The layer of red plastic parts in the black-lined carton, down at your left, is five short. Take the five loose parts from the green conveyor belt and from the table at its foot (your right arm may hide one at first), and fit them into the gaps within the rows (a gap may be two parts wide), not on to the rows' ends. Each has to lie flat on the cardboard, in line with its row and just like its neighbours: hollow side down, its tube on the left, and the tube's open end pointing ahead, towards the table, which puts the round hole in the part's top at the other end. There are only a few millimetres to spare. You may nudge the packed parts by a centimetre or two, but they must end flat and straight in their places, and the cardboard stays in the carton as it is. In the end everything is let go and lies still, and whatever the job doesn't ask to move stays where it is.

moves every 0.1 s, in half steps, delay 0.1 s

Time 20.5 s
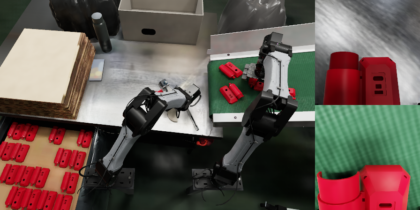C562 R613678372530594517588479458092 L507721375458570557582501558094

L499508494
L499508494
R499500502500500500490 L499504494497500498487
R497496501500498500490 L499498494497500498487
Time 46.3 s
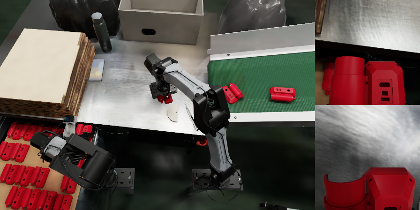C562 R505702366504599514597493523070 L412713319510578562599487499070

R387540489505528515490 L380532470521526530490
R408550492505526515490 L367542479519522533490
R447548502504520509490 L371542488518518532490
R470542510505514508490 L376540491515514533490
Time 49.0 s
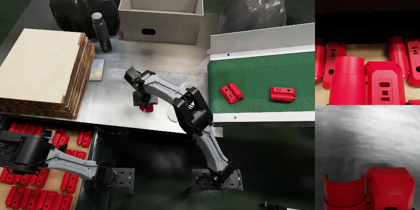C562 R485715363498599516600501509070 L379733318509573568599501486070

L495564561499494494490
L496560556499494497490
L494552548
L487542539
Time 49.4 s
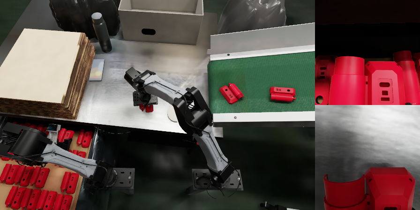C562 R485715363498599516600501509070 L380740326510572569599499487070

L489534526
L492526514
L495522504
L498520499
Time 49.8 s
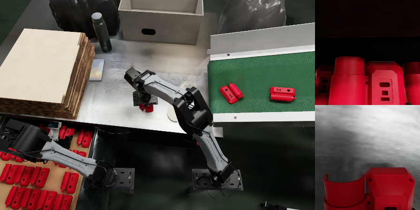C562 R485715363498599516600501509070 L378742330508571570599500488070

L501522498
L503522499
L503530499
L503532502
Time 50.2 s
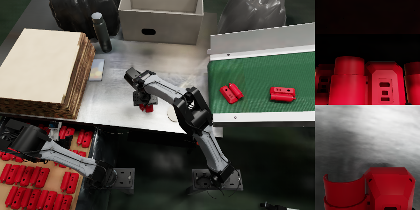C562 R485715363498599516600501509070 L378744330508572569599499489070

R500510500 L501532503
R500518500 L501528503
R500522500 L498522503
R499516502 L498514503
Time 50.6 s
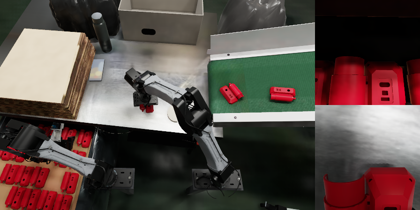C562 R485716362499599515600500509070 L379749330509572568599498489070

R496514502 L498512503
R495512504 L499514502
R495516504 L500518500
R498518503 L502520501
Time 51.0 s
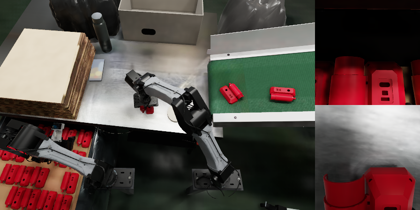C562 R486719362499599515600500509070 L379750331508572569599499489070

R496512502 L502514501
R496506502 L500508500
R495500504 L500504500
R497500505
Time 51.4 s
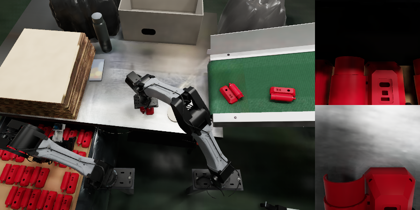C562 R486721362499599515600500509070 L379752331508572569599499489070

R498500503
L501504498
L503504499
L503504499
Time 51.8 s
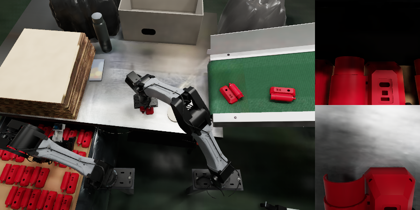C562 R485721363498599516600500509070 L379752331508572568599499489070

hold
hold
hold
hold
R500498500500500500519 L502500501501500498514
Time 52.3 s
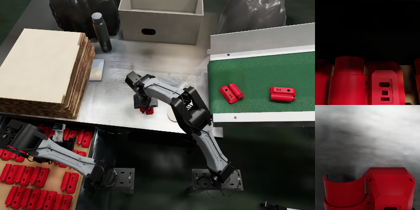C562 R485721363498599516600500509070 L379752331508573568599499489070

R500498500500500500519
R500498500500500500514 L502500501500500500496
L500500500500500500488
L500498500500500500495
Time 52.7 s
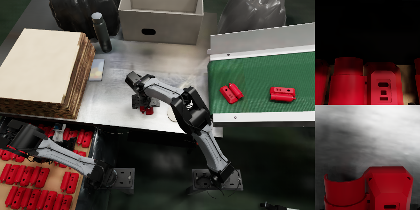C562 R485721363498599516600500509088 L379752331508573568599499489073

hold
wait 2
L500498500500500500505
L500498500500500500505
hold
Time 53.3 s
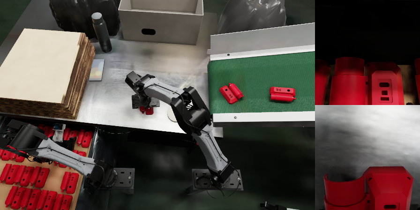C562 R485721363498599516600500509088 L379752331508573568599499489075

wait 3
R499486497 L492484502501500503500
R500474496 L485470505501500506500
R503442492 L485464505
R504410490 L485456505
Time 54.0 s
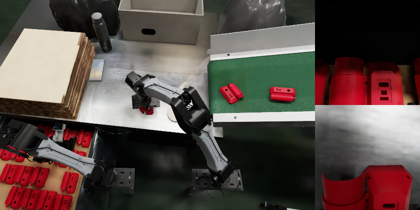C562 R486721362500599514600499509088 L379751331508573568599499489075

R532384490503492499500 L485454505
R560368488507486497500 L491458504
R597374485505476492500 L493458503
R627396485504470486500 L493456503
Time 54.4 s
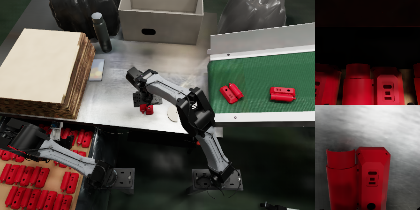C562 R492706360500599515599498514088 L377747331507572569599501489075

R644422484500464481500 L492454490
R644436481498460480500 L491456480500500500500
R636434481498458480500 L493448451499500497500
R634430482499456483500 L494440423
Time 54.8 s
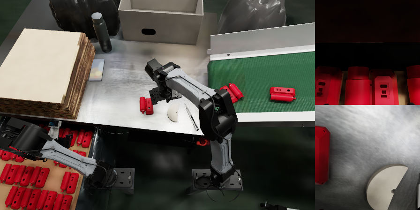C562 R512698359506599514596490526088 L378742330508573568599500489075

R634426482499454483500 L512426401498500499500
R635428480497454482500 L536418393
R634432477496454481500 L583414443494506499517
R634436475496454481500 L620418492487506494517
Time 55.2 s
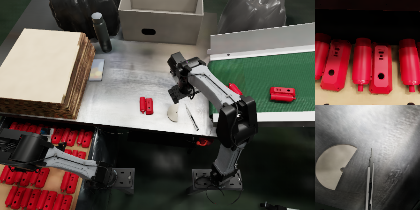C562 R537687358512598515588482544088 L378731314503574567600501494083

R633438472494452480500 L639422534481504493508
R633438472492452479500 L630424548478498493500
R630438473491452480500 L616432544476488492500
R628438472489452479500 L612440539473482490500
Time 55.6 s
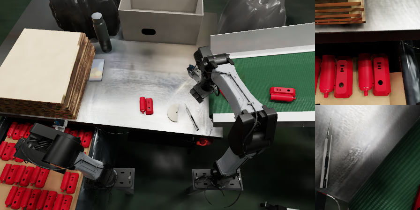C562 R560679356519597515577476559088 L400716323507579561599502486091

R626434475491452480500 L616452537471478489500
R624428478493450481500 L619460536469476490500
R624424483494450482500 L619470532469472490500
R622424482493450481500 L613476530466468493500
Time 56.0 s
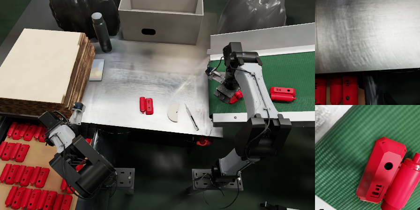C562 R580673354525596512566474571088 L419708332509584553599500484091

R622426482490450482500 L607480533467464496500
R620428481490450482500 L597476541471464501500
R619436482487450483500 L592472553475462506500
R618446484483450482500 L590478556477462507500
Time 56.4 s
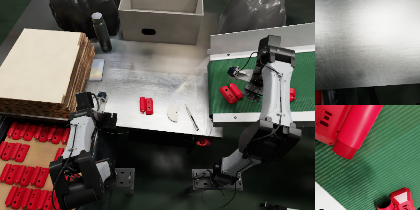C562 R605660351533593515548470583088 L445704339510592537599495487091

R603456489481452486500 L593482558479462508500
R590462492484456488500 L593480558480464509500
R559470492486464492500 L597478560482466510500
R538478495490470496500 L600478560482470510500
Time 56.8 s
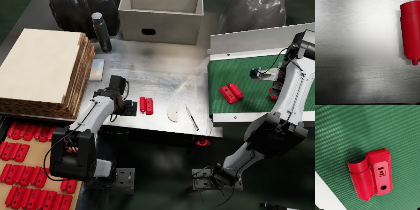C562 R623653349539591513531473591088 L466702349505597525600496495091

R514486497494478499500 L589482553482472510500
R500492500496484502500 L579484544485476509500
R492496502498490503500 L549488528486478510500
R492496502501494503500 L528490515489482510500
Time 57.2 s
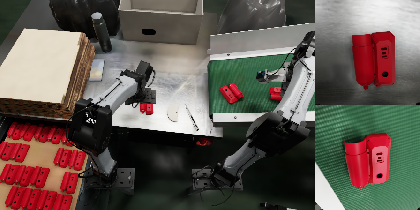C562 R626652348539591513524477594088 L484699359503598518600497502091

R493496503502496504500 L502494504492486509500
R493496503502496504500 L491496499496490510500
R493496503 L485498498499494509500
R496496502 L487498502499496509500
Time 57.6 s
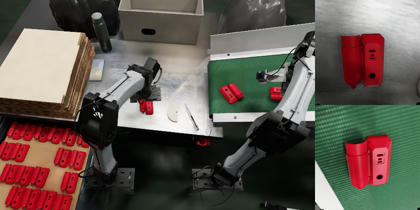C562 R625652349538591513522477595088 L486699359501599515600498507091

L488498504502498508500
L490496505502498508500
L491496506501498506500
L494498506
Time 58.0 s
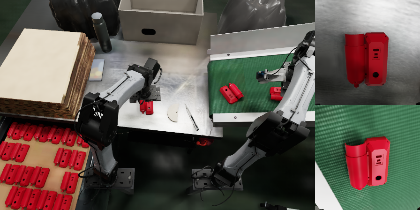C562 R625652349537592514522477595088 L485699359499599515600500508091

L498500503
hold
hold
hold
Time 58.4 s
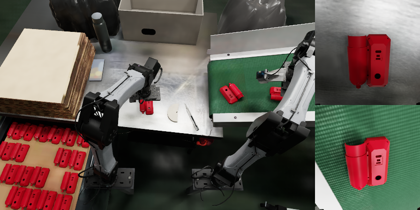C562 R625652349537592514522476595088 L485699359497599515600501508091

hold
R505514503499500502500 L501514503
R512528507495500504500 L501530506
R522554514490498508500 L502558508
R527574521486498510500 L502578508
R526576523489498510500 L501582506
R520568517489496510500 L502572508
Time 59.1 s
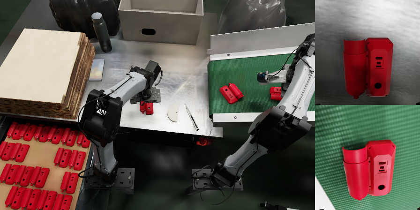C562 R629660351533594508524484596088 L485708360496599512600503508091

R516554512490496508500 L503556514507500497500
R513544510493498507500 L503546514507500497500
R511538509493498507500 L501540510
R507530507494498506500 L499534509
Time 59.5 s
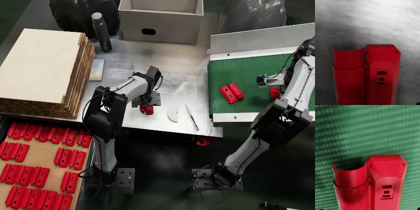C562 R631667352529596504524489597088 L485715361497599514600502508091

R506524506495498504500 L498532503
R506518506 L497530501
R506516506498498503500 L496530500
R506518506497498505500 L494530499
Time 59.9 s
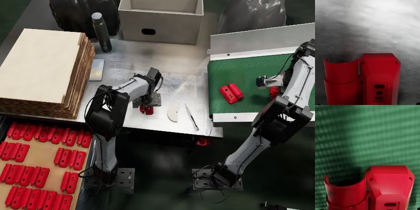C562 R632671352527596501523493597088 L486718362498599515600501508091

R506520506497498505500 L494530499
R504516505 L493524496
R501508503 L494518494
R499508502 L494514494
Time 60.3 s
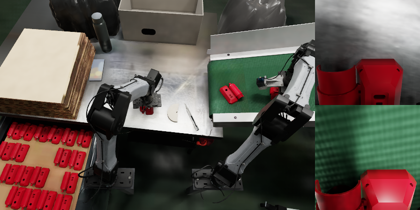C562 R633673353526597500523494597088 L486720363498599515600501508091

R499508502 L493514493
R499508502 L493514493
R499508502 L493514493
R499508502 L493512493
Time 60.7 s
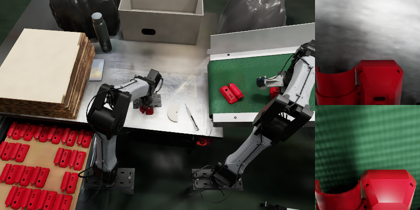C562 R633673353526597500523494597088 L486721363498599515600501508091

R500508500 L497506498
R500508500 L496504500
R498508499 L496504500
R500508500 L496504500
R500506500 L496504500
R500506500 L496504500
R500506500 L496504500
R500506500 L497504501
R498506499 L496504500
R500506500 L496504500
R498502499497502501494 L497500501500502500490
R498500499497502501494 L496498500500502500490
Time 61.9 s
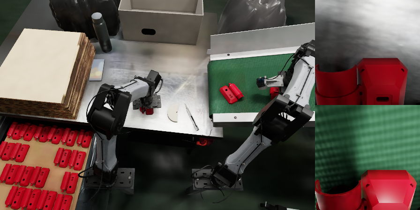C562 R633673353525597500523494597086 L486721362497599515600501508087

R497500501499502502470 L497498498500502500469
R499500502500500500473 L497498498498500499474
R499500502500500500486 L498498496498500499487
R500500500500500500487 L498498496498500499487
